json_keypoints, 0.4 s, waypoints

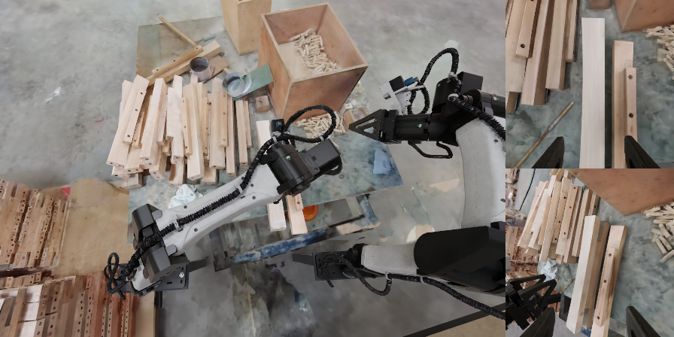R 335 -285 267, 39 68 -61, 22 -72 -66, 60. L 285 -75 191, 57 3 -82, 8 -100 2, 52. Camera 57 12 735, 36 -4 -93, -5 -100 2
{"right": {"points": [287.7, -367.3, 340.5, 325.7, -256.3, 293.2, 343.5, -314.0, 240.2]}, "left": {"points": [216.5, -78.5, 288.9, 288.1, -110.6, 191.2, 282.2, -39.0, 189.9]}}

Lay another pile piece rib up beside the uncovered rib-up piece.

{"right": {"points": [287.6, -367.2, 340.5, 325.8, -256.1, 293.5, 343.7, -313.9, 240.4]}, "left": {"points": [282.8, 74.9, 342.2, 341.2, 41.6, 236.2, 337.0, 114.5, 236.2]}}
